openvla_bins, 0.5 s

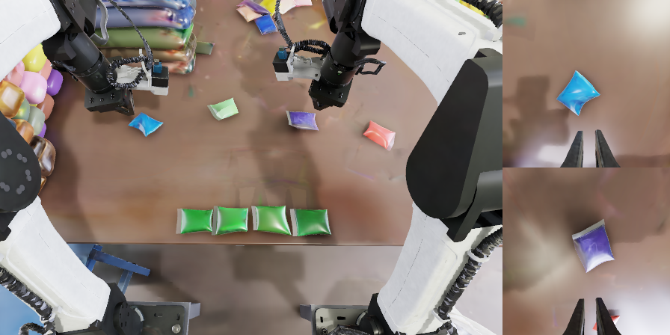R 143 -135 571, -8 34 94, 35 -87 34, 11. L -254 -123 564, 9 35 93, 15 92 -36, 12. Camera 565, 0 -42 -91

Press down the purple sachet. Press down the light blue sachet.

119 125 146 122 121 99 30 129 127 146 120 135 161 29
